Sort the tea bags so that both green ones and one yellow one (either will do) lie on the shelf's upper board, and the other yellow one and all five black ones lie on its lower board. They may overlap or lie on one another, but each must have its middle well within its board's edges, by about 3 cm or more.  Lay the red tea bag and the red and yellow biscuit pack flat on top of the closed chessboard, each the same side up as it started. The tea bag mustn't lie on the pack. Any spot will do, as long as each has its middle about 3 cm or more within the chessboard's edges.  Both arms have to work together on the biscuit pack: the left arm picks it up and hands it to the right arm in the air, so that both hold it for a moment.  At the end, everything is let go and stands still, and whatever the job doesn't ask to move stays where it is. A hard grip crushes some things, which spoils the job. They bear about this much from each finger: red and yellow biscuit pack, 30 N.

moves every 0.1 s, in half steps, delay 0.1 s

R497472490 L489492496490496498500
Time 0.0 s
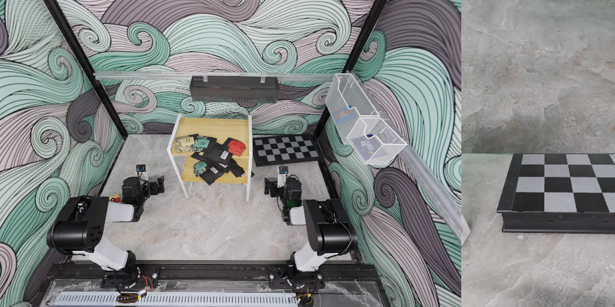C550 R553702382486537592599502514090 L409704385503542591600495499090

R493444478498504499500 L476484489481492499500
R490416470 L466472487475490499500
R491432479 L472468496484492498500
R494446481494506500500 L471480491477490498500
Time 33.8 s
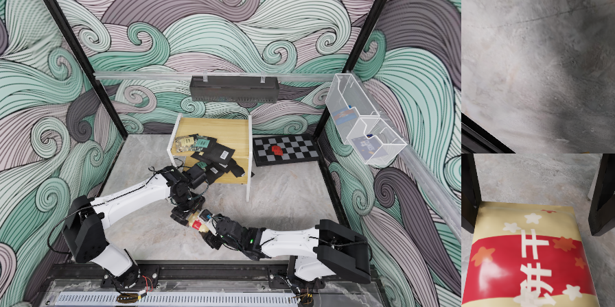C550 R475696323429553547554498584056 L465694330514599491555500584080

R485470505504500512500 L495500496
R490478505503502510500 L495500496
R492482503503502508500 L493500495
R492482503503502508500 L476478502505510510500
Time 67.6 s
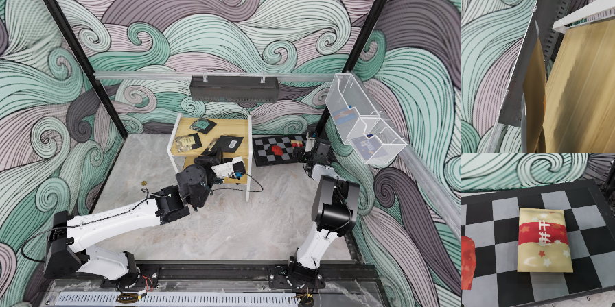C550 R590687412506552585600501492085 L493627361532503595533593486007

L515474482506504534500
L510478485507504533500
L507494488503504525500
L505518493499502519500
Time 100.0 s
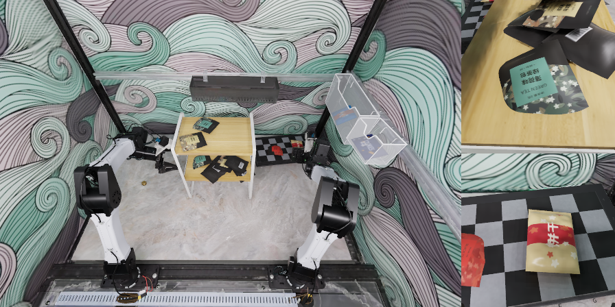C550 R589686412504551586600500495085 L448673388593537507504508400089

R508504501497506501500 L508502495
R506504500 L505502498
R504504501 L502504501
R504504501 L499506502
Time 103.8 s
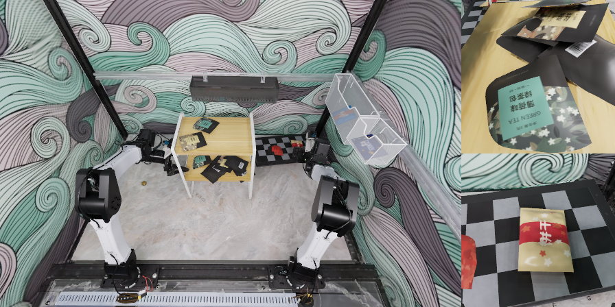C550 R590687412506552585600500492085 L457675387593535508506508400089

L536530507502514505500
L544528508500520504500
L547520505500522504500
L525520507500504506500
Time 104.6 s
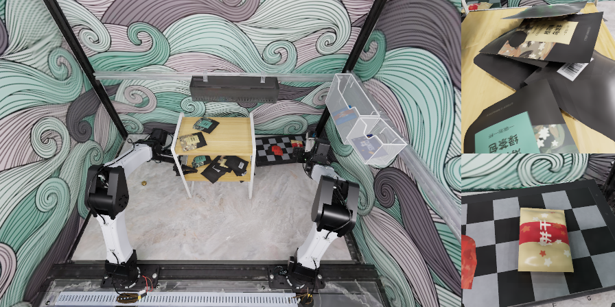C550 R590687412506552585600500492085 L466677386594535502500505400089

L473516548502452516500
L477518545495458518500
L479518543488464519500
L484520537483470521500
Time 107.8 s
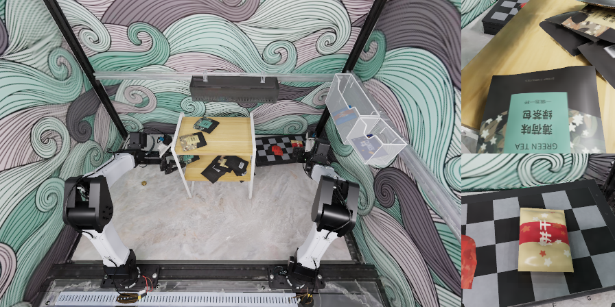C550 R590687412506552585600500492085 L450675390589537527531493405080

L493484497510500497500
L492484499509500499500
L492484499509500499500
L492484499509500499500
L492484499509500499500
L492484499509500499500
L492484499509500499500
L492484499509498499500
L492484499509498499500
L494484500509500499500
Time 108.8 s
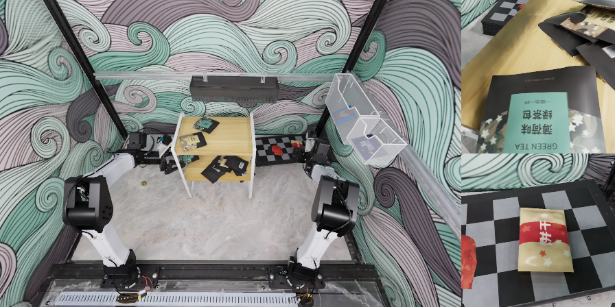C550 R590687412506552585600500492085 L450674390589537526531493405080

L496488500507500498500
L496490500507500498500
L496490500507500498500
L496490500507500498500
L495490502507498498500
L493490502507498498500
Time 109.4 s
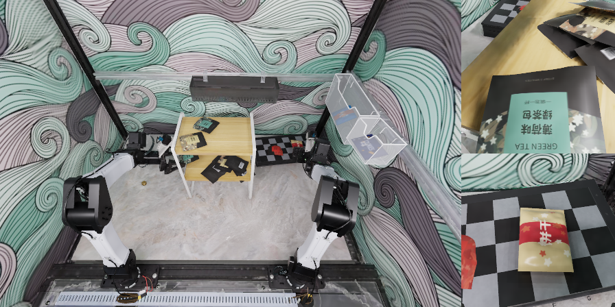C550 R590687412506552585600500492085 L450674389589537527531493405080

L496490500507498498500
L496490500
L496492500
L497492501
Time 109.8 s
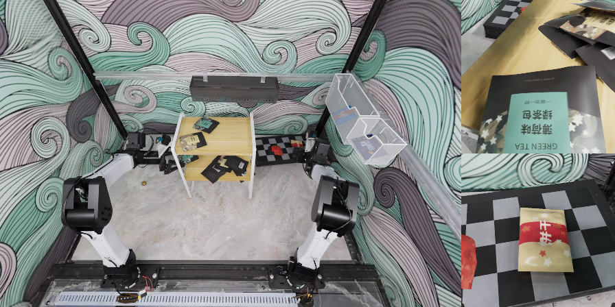C550 R590687412506552585600500492085 L450674389589536527531495405080

L497492501
L496492500
L496494500
L496494500
L496494500
L496494500
L498494499
L498494499
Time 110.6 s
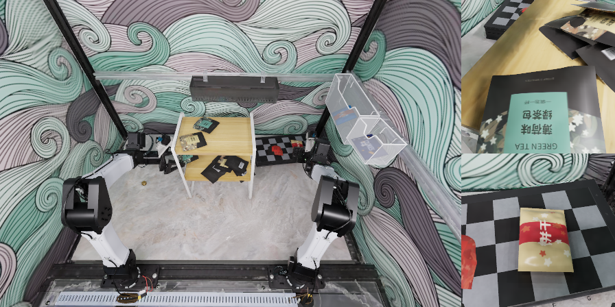C550 R590687412506552585600500492085 L449673390589536528531495405080

L500494500
L499494502
hold
hold
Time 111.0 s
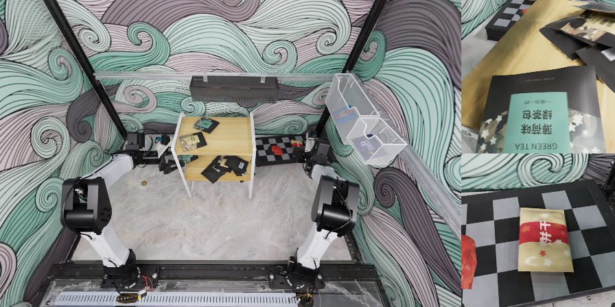C550 R590687412506552585600500492085 L449673390589535528532496405080

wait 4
L472488496503498499500
L442480489503494499500
L431478484503492499500
L429474479503492497500
L435472473501494496500
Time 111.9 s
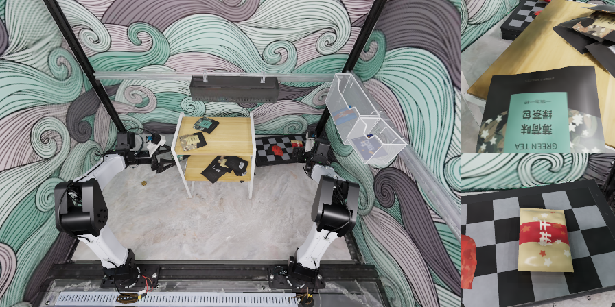C550 R590687412506552585600500492085 L440670390588534534537498407080

L445476475
L451444473498496499500
L459408472497498501500
L465376468497498503500
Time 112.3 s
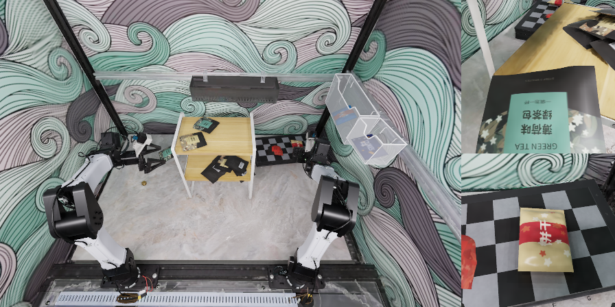C550 R590687412506552585600500492085 L429664387586533539542498409080

L467362462494498504500
L493372457488496504500
L516386457481494504500
L546402464475492503500
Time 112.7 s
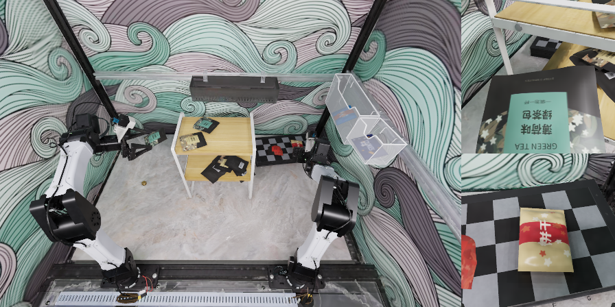C550 R590687412506552585600500492085 L423639385584533544545506411080

L564402473474488505500
L583420478474486507500
L586440483476484508500
L585480492476482508500
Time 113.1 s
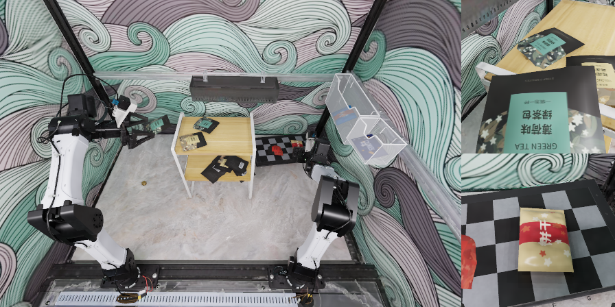C550 R590687412506552585600500492085 L434620381582535544546505411080

L579506500477482509500
L560520510484482509500
L557526518488482508500
L562528522493482508500
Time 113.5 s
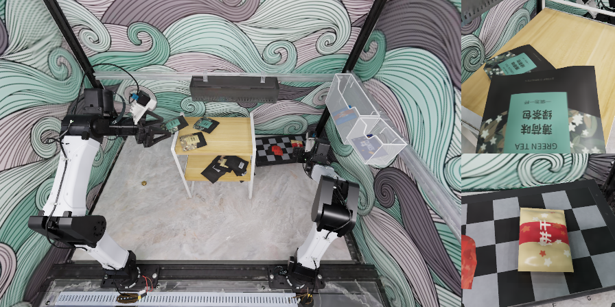C550 R590687412506552585600500492085 L449617378581541543547498412080

L565526520496484509500
L569520520499486508500
L571516523502484507500
L564516522502484507500
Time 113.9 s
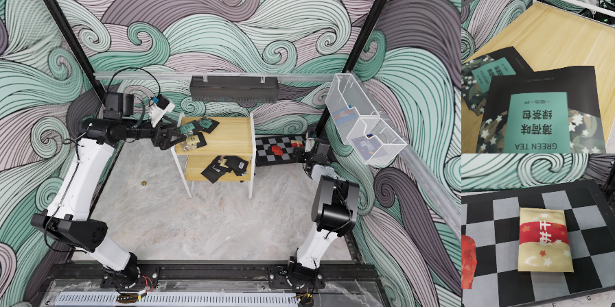C550 R590687412506552585600500492085 L461621377579545542549496413080

L569518522502484507500
L571518523503484508500
L569522526502484507500
L575530528499484508500
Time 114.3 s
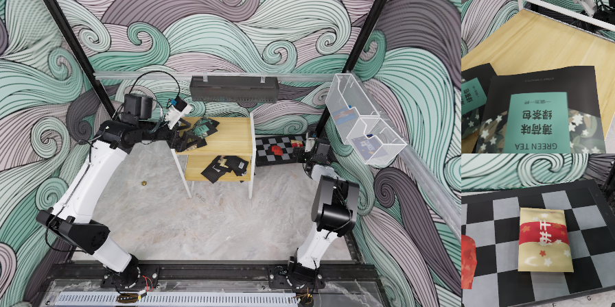C550 R590687412506552585600500492085 L473622375577546543550497414080

L579538534499482508500
L575536535499484508500
L556534532502484507500
L538534534505484504500
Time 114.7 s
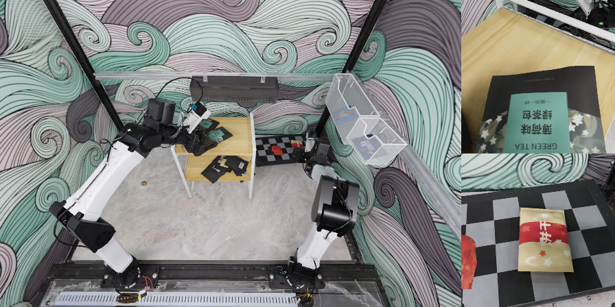C550 R590687412506552585600500492085 L486627375575550543552496415080

L520538533507486503500
L513552528505490504500
L507534522506492502514
L504502517511492500510
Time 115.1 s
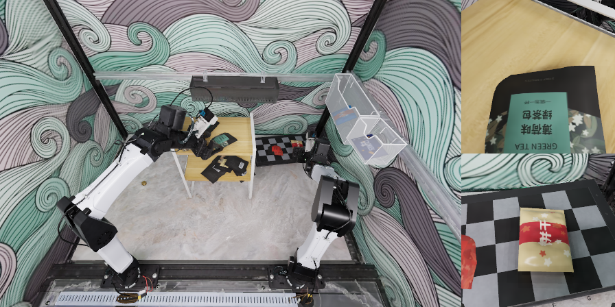C550 R590687412506552585600500492085 L489635377572552545555496416082

L502498511508492501507
L502498511506494502500
L503498510506494502500
L503498510506494502500
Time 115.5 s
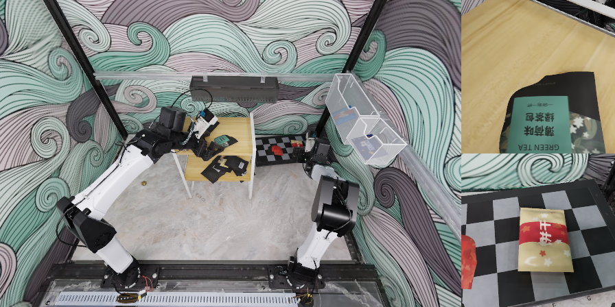C550 R590687412506552585600500492085 L489635377572551546555497417089

L498470506510494497500
L491442501511494493500
L481412493514494492500
L473386487514496490500
L461374474509496493500
L448378467
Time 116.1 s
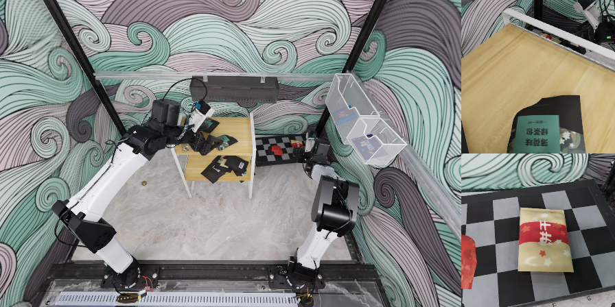C550 R590687412506552585600500492085 L487621376575544549556499417089

L462432477
L483502494488498510500
L502564511479498516500
L507566522482498514500
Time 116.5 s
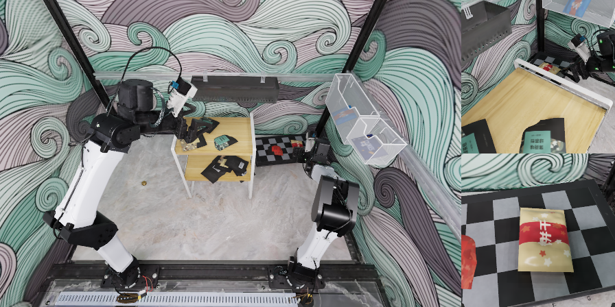C550 R590687412506552585600500492085 L481602370577537552556501417089

L505544521489496511500
L504532519495496509500
L506528519495496507500
L505526521497496507500
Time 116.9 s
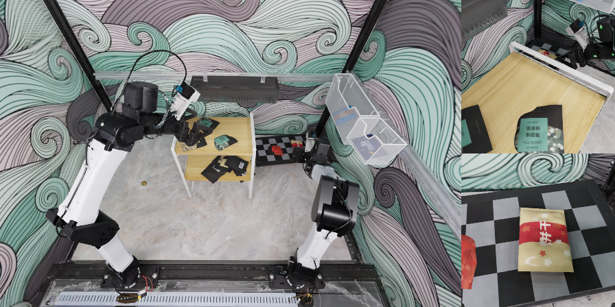C550 R590687412506552585600500492085 L481606370576541550556499417089

L505526521497496507500
L505526521497496507500
L505526521495496507500
L505526521495496507500
L504524519498496506500
L501514515
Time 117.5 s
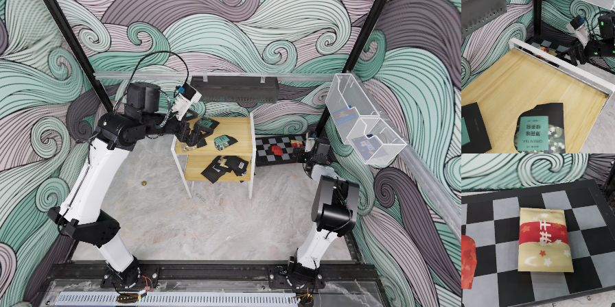C550 R590687412506552585600500492085 L481607371576543549556498417089

L501510513
L499504513
L499504513
L499504513
L499504513
L499504513
L500504511
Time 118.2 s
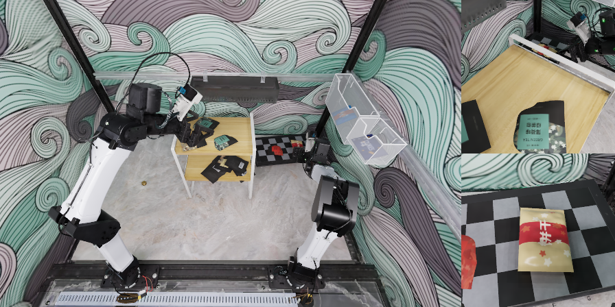C550 R590687412506552585600500492085 L481609371575544549556497417089

L500504511
L502502507
L502500507
L502500505
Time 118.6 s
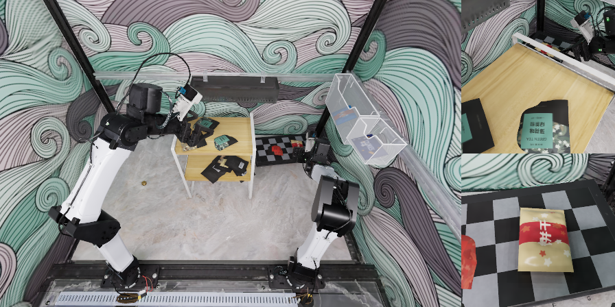C550 R590687412506552585600500492085 L481609372574544550557498418089

L504500506
L504500506
L504500506
L504500506
L504500506
L504500506
L504500506
L503500503
L503500503
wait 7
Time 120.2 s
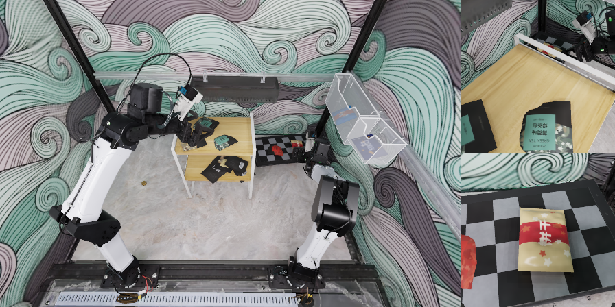C550 R590687412506552585600500492085 L481609373574544551557499418089

hold
hold
hold
hold
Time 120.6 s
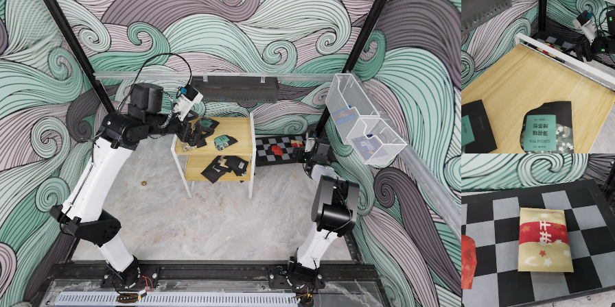C550 R590687412506552585600500492085 L481609373574544551557499418089

hold
hold
hold
hold
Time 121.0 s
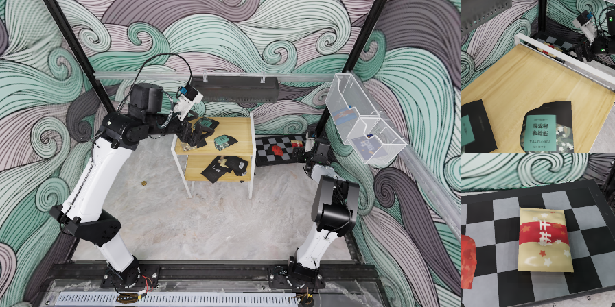C550 R590687412506552585600500492085 L481609373574544551557499418089

hold
hold
hold
hold
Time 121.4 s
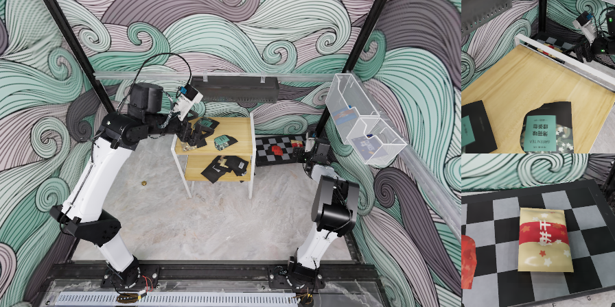C550 R590687412506552585600500492085 L481609373574544551557499418089

done
